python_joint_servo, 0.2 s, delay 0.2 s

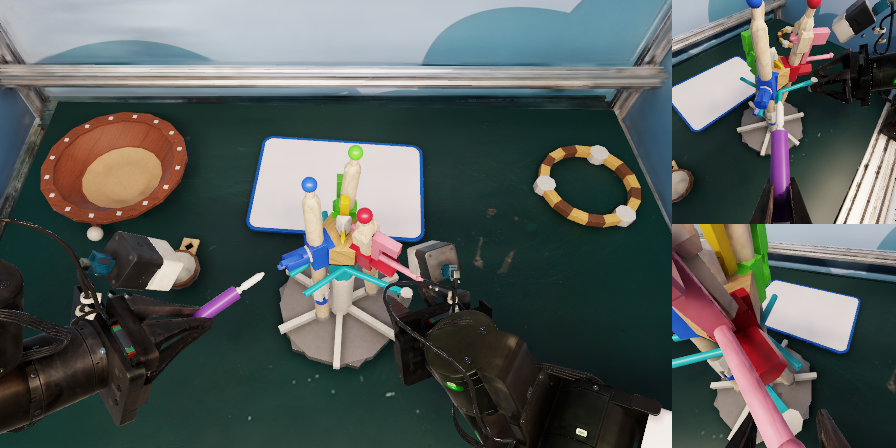R joints 59 60 34 -7 32 21, 243 -82 174, 82 32 -47, 35 -93 -2, 39. L joints -30 39 51 -44 20 7, 178 137 268, 52 -69 -50, -77 -63 8, 12. Camera 4 10 703, 54 -1 -84, -1 -100 1
right.servo_j([1.022, 1.044, 0.597, -0.129, 0.557, 0.360])
right.gripper.move(0.039)
left.servo_j([-0.524, 0.676, 0.888, -0.771, 0.353, 0.116])
left.gripper.move(0.012)

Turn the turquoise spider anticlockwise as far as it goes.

right.servo_j([1.011, 1.087, 0.574, -0.090, 0.552, 0.348])
right.gripper.move(0.040)
left.gripper.move(0.000)
